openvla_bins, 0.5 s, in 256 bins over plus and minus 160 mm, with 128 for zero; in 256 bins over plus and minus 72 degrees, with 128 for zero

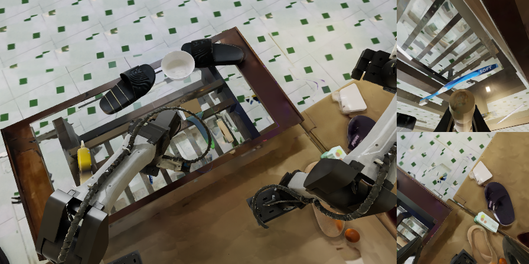R 415 -126 628, 18 -8 98, 91 39 -13, 93. L -150 92 811, -24 32 92, -21 91 -37, 21. Camera 860, 0 -35 -94

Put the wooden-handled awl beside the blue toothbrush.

128 128 128 128 128 128 255 151 142 155 129 148 183 0
